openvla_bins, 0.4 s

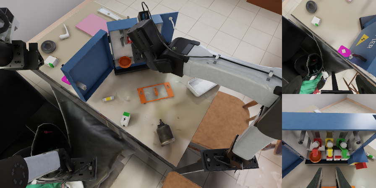R 7 -177 611, -19 -47 86, 97 -21 10, 24. L -333 -91 480, -7 0 100, 100 -6 7, 92. Camera 693, 2 -47 -88

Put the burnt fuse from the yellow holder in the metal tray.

131 118 132 125 128 129 65 128 128 128 128 128 128 255
